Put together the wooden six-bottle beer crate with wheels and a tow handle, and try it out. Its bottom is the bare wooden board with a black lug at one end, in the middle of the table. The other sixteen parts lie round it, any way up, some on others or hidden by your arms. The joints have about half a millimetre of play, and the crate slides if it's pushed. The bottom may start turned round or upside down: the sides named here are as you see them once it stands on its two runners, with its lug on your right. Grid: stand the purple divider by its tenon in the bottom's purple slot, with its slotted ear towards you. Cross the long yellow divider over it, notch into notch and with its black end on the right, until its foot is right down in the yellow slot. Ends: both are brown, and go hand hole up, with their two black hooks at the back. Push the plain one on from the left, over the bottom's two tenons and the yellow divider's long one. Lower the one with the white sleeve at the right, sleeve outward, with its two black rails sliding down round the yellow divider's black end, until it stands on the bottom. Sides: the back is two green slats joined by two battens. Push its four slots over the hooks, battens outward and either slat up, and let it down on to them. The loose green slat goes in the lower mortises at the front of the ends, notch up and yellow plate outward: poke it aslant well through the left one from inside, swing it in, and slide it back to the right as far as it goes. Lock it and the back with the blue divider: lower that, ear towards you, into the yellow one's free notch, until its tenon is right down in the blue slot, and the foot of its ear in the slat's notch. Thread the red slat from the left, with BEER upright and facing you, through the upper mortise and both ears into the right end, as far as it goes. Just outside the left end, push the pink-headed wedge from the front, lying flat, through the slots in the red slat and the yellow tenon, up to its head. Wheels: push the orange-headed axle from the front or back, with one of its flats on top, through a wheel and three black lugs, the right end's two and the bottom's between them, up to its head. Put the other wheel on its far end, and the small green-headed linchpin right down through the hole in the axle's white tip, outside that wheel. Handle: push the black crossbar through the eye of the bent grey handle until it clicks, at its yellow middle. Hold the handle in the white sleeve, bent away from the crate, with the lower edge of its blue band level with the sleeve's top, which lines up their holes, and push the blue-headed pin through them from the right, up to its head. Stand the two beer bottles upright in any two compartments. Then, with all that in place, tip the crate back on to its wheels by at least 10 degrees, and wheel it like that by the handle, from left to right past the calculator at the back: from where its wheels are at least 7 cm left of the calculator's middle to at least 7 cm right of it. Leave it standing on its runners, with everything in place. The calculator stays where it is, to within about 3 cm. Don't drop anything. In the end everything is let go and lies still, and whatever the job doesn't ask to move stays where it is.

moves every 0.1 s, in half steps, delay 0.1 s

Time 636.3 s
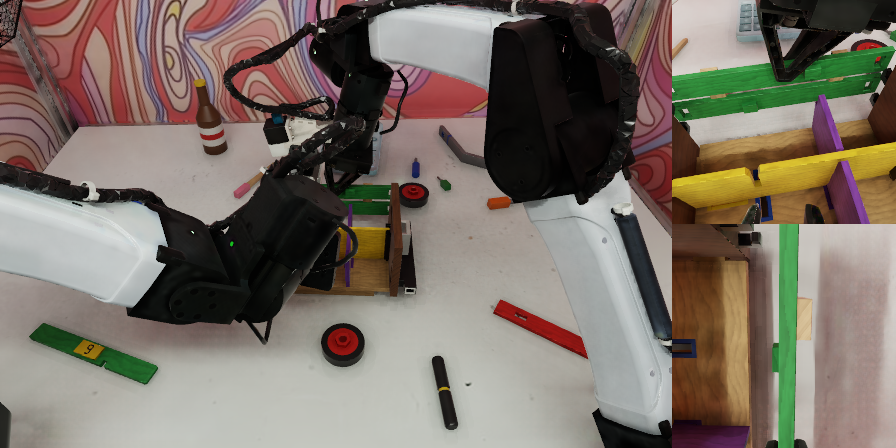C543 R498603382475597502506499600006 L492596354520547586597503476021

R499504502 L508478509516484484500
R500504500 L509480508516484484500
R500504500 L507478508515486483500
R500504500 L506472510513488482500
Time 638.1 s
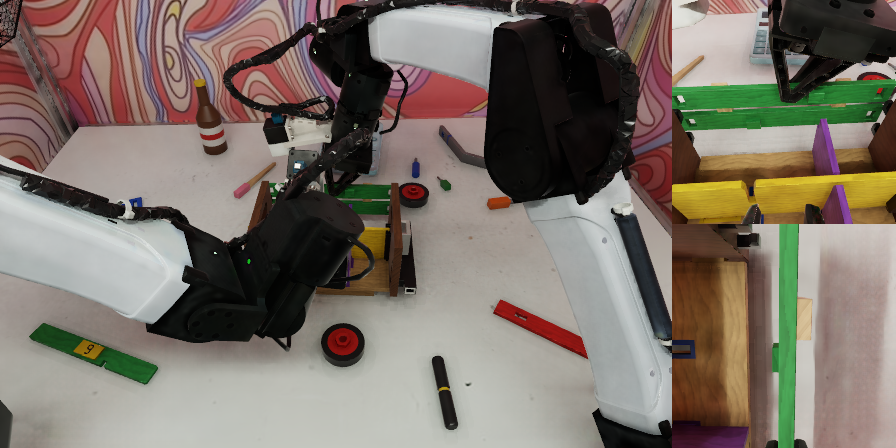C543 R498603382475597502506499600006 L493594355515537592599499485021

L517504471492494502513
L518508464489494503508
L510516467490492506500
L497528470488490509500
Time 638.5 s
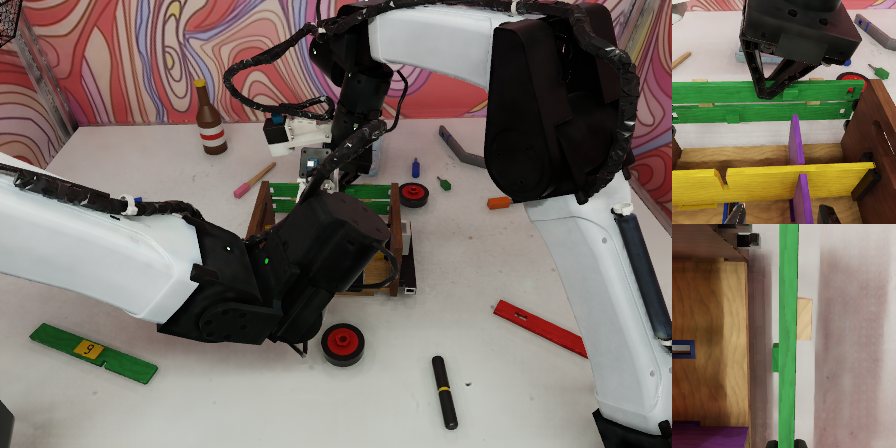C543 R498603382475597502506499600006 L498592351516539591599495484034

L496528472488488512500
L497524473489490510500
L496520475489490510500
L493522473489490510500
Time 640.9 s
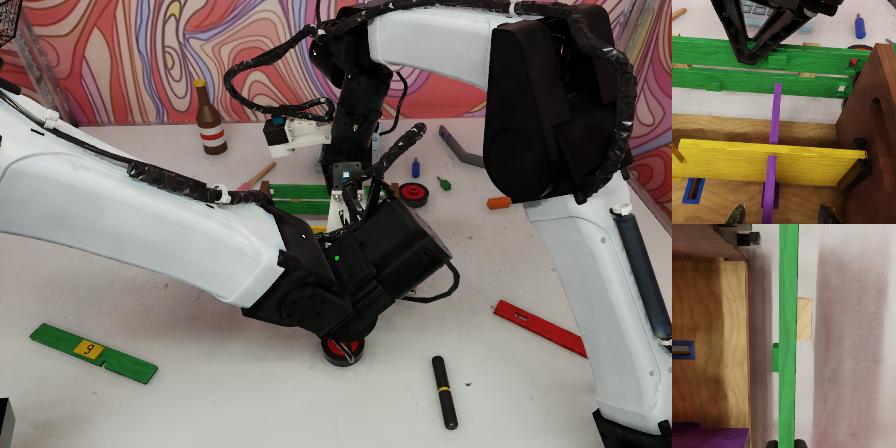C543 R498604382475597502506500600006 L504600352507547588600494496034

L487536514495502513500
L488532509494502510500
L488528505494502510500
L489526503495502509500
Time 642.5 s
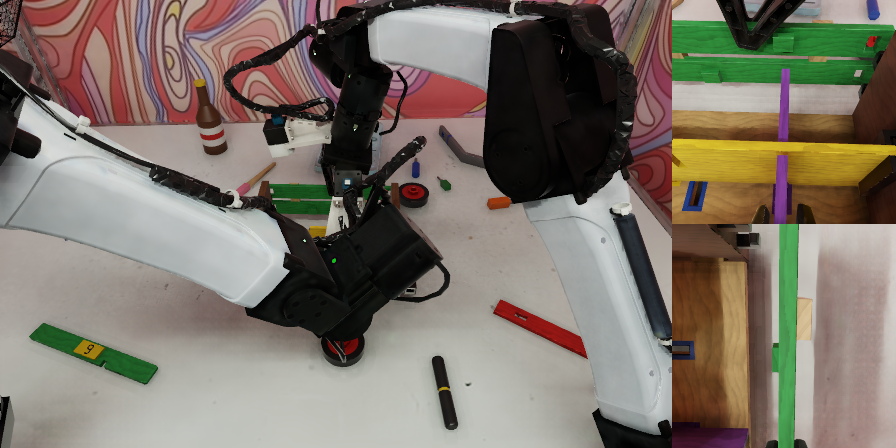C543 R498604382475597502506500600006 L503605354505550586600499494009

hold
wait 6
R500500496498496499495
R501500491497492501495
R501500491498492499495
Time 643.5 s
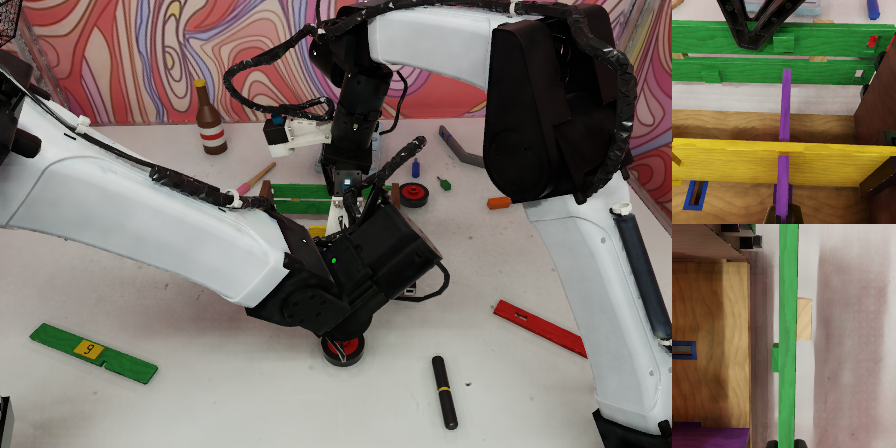C543 R498603382475597502506500600006 L503605354505550586600499494005

R499500490498492499495
R501502491498494499495
R501504491500494500495
R499504490
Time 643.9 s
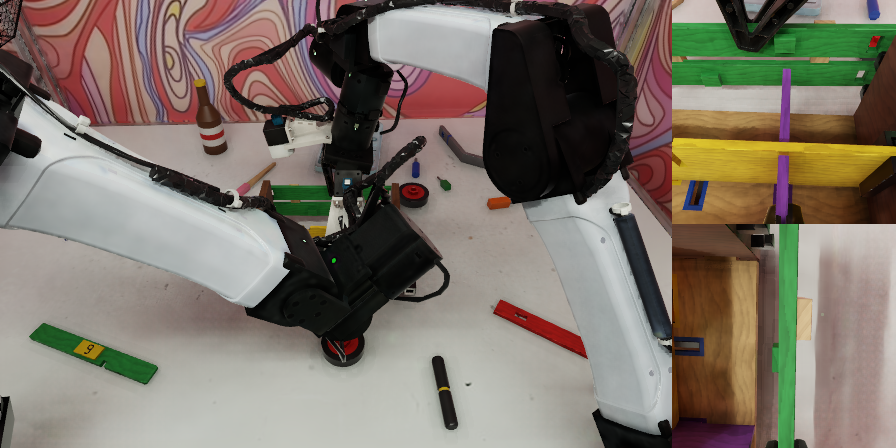C543 R498603381475597500504501600006 L503605354505550586600499494005

R498506487
R499504486
R497496485
R495490488503496502495
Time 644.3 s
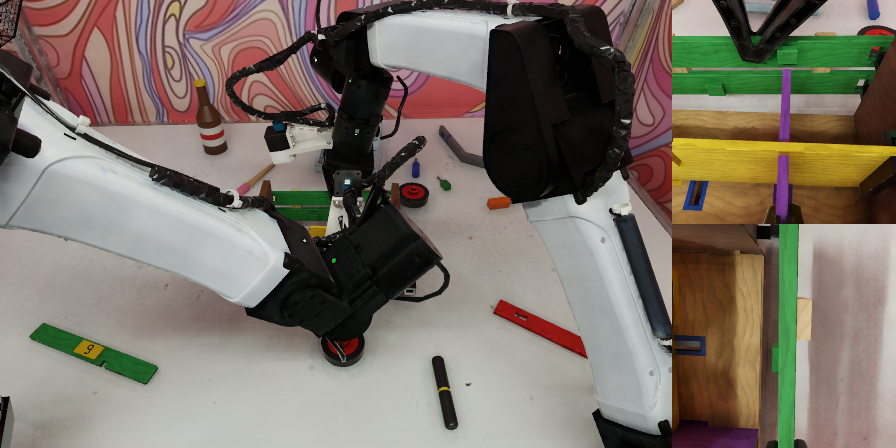C543 R498606381476597499504502600006 L503605354505550586600499494005

R495484488503496502495
R495482488503496502495
R497482489503496502495
R497482489503496502495
R495482488503496502495
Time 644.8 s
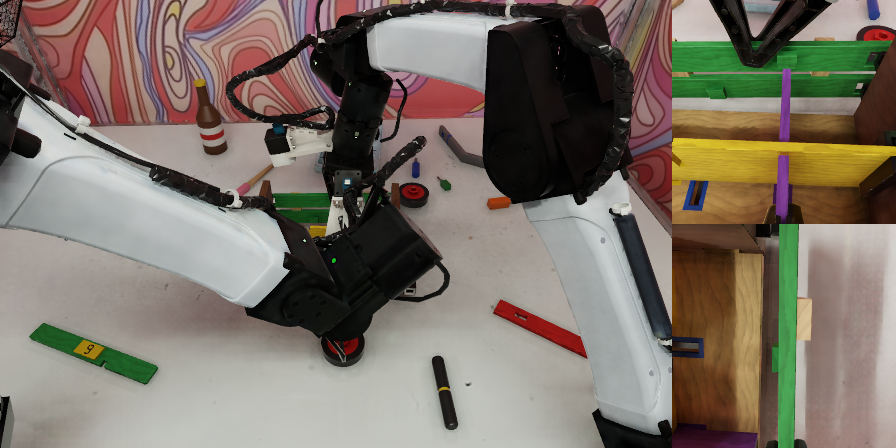C543 R498606381476597499504502600006 L503605354505550586600499494005

R497482489
R497484489
R498488492
R500494493
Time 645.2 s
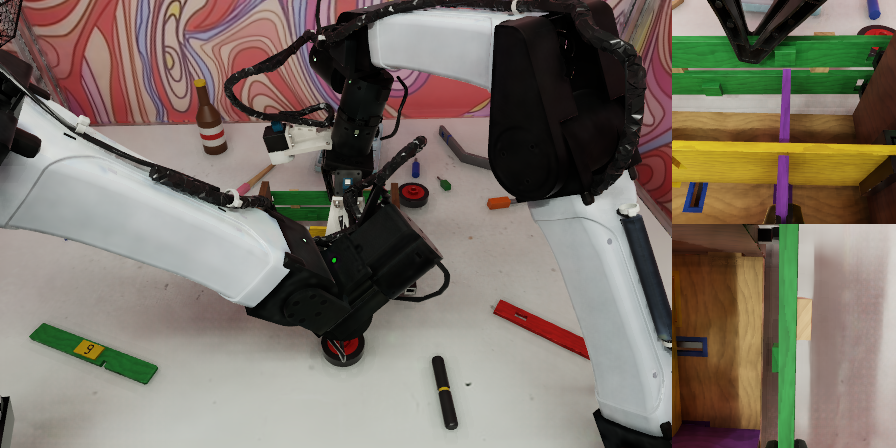C543 R498604380475597501503500600006 L503605354505550586600500494005

R500502496
R503504499
R504502505
R504502505
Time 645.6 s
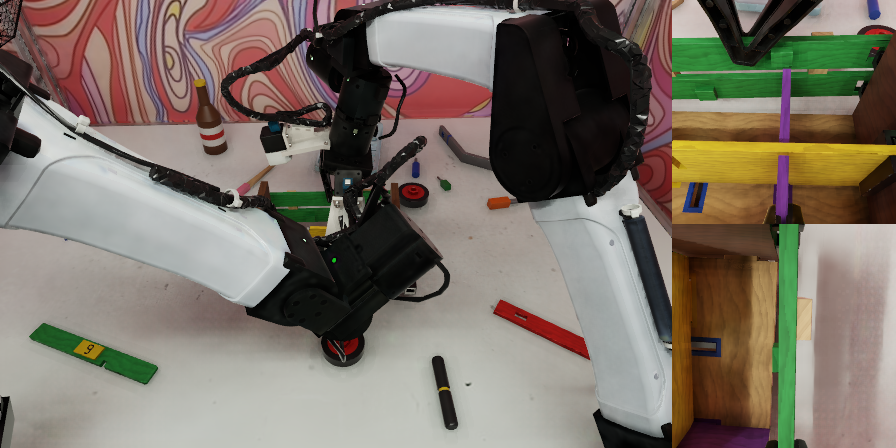C543 R497604378475597500501501600006 L503605354505550586600500494005

R503502506
R504502505
R502502504
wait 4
R505500503
R511498504499500497495
R512500503500502500495
R514502499500504500495
R509500496
R501498494499506497495
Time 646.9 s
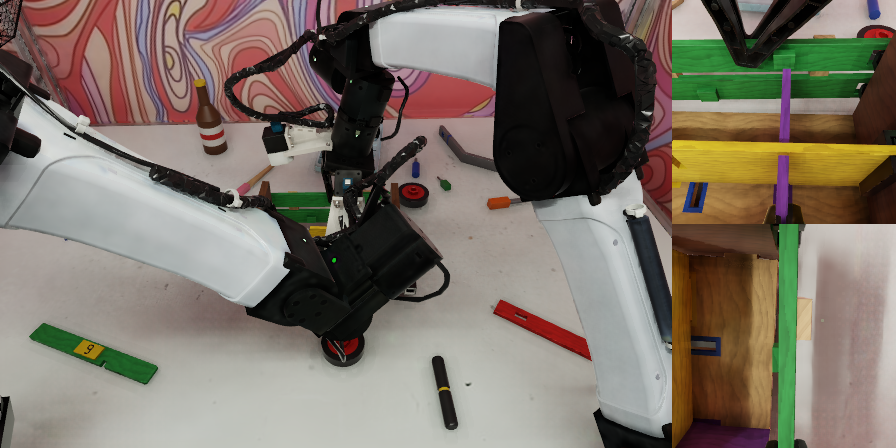C543 R498604378474597500501501600006 L503605354505550586600500494005

R501498491499508497495
R503498490498510496495
R504498489498510496495
R502500485498512496495
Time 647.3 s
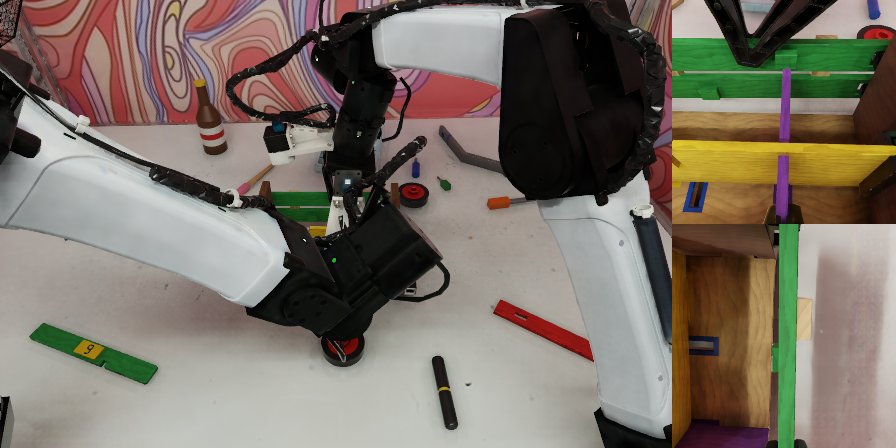C543 R498604379473596501503499600006 L503605354505550586600500494005

R501500482496510495495
R501500482496508495495
R498500483494506494495
R499500481494504494495
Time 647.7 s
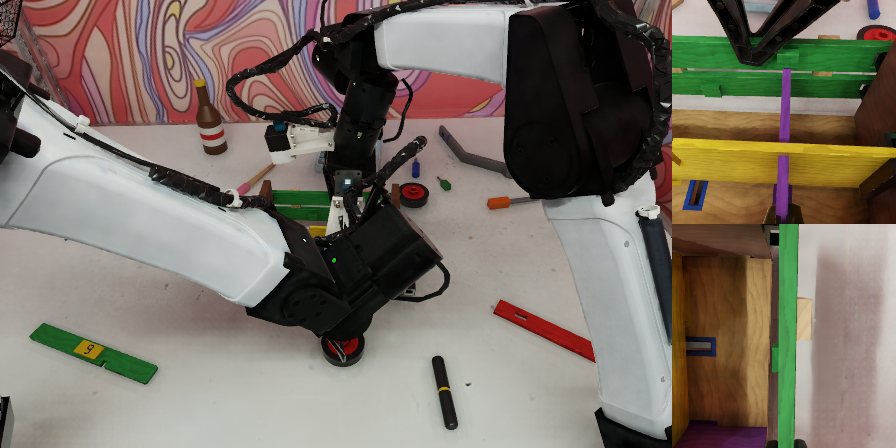C543 R498604379473596503505498600006 L503605354505550586600500494005

R499500481493504496495
R499500481493504496495
R499498481493504496495
R499498481495502497495
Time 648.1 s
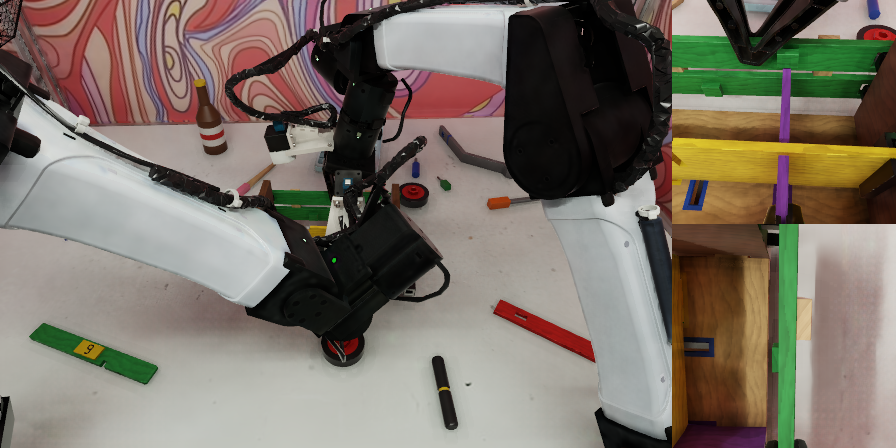C543 R498604379474597504506498600006 L503605354505550586600500494005

R499500481495502497495
R500500484494502499495
R500502493
R502500501
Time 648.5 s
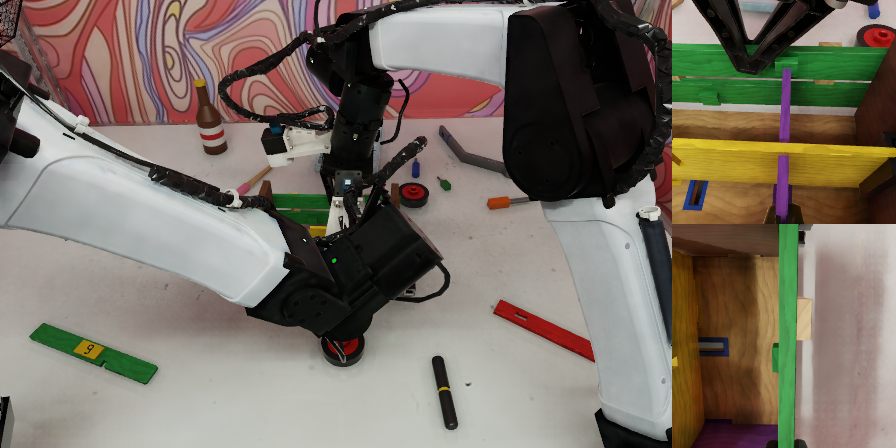C543 R498604376476597502508500600006 L503605354505550586600500494005

hold
R502504504
R504508505499500502495
R504512505
R504516505
R504514505
R504512505
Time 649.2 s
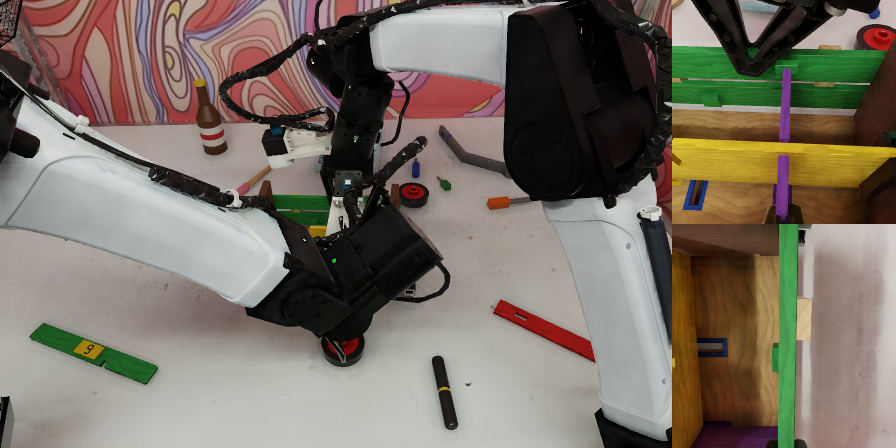C543 R498604376476597502508500600006 L503605354505550586600500494005

R504510505
R504508505
R502508504
R502506504
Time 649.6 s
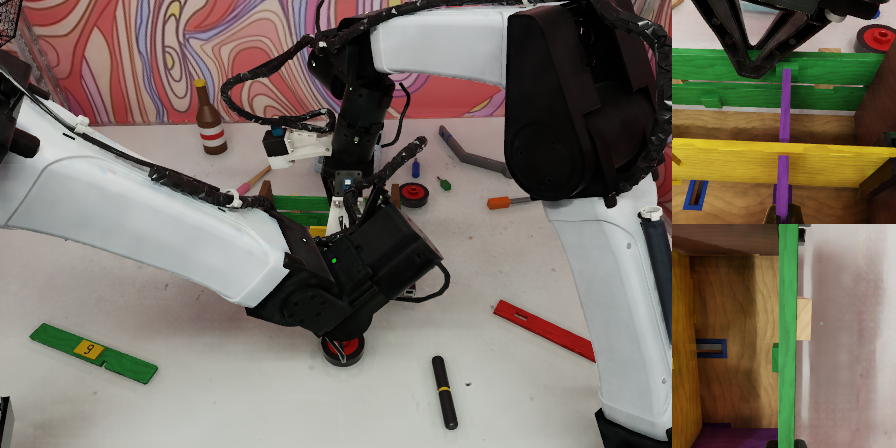C543 R498605377475597502509500600006 L503605354505550586600500494005

R502506501
R502506501
R500506500
hold
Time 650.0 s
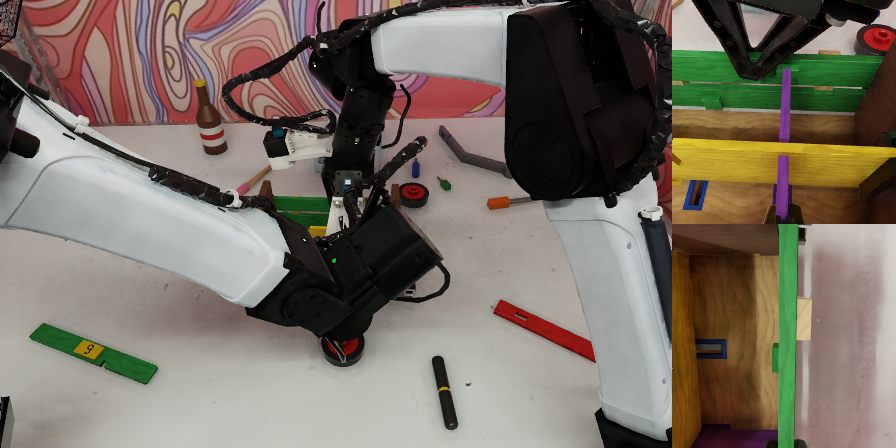C543 R498605376475597502508500600006 L503605354505550586600500494005

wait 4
R502502501500500500517 L500500500501500498531
R502502501500500500517 L500500500501500498531
R501502503500500500513 L500500500500500500521
R496496514506500501500 L499502497
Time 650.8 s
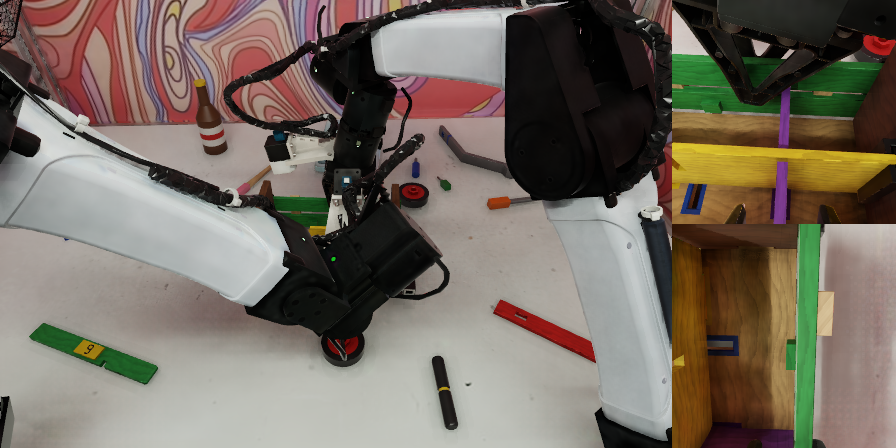C543 R499606375475597498508504600021 L503604355506550587600498495034

R495494516508500502500 L498504496
R495494516508500502500 L498504496
R495494516506500501500 L498504496
R496496514506500501500 L499502497
R497496512
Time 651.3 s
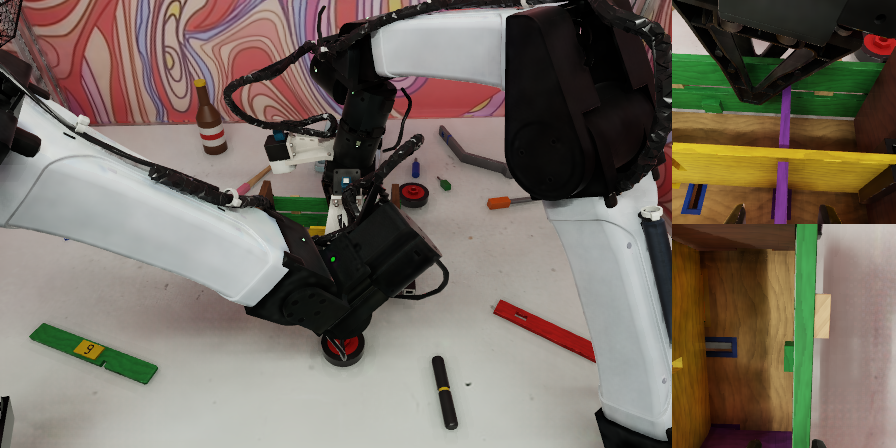C543 R499606375475597499508503600021 L503605355505550587600499495034

R498496511
R500496507 L502496485
R501498505 L504492472
R502500504 L502484469
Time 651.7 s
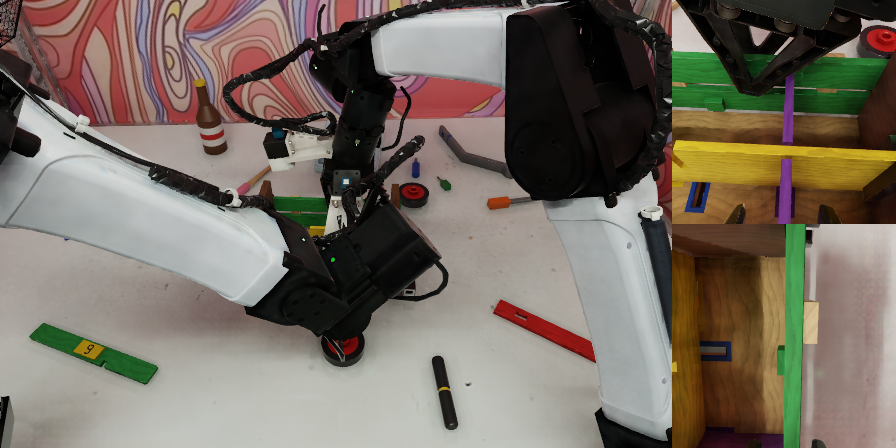C543 R498606376474597501508502600021 L502605354505551586600500494034

L501476466
L498470471
L496470475504496498500
L496472475504496498500
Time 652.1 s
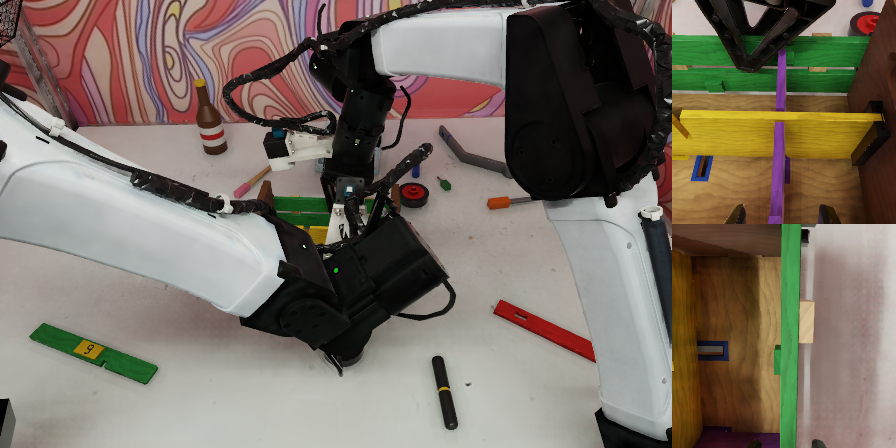C543 R498606376474597501508501600021 L503604349506552585600501492034

L496470475504496498500
L498468476505494496500
L498466476505494496500
L498464476503494495500
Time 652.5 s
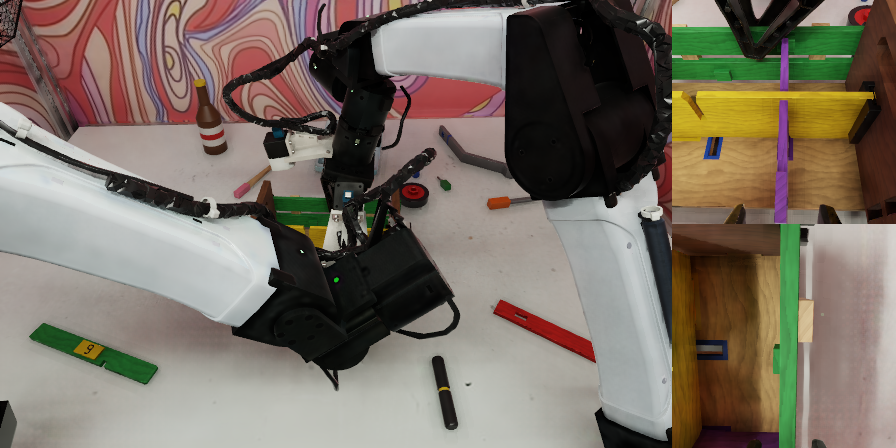C543 R498606376475597501508501600021 L502602344506552585600502492034

L497464477503494495500
L487468486501490494500
L478474494499486490500
L470480499496484491515
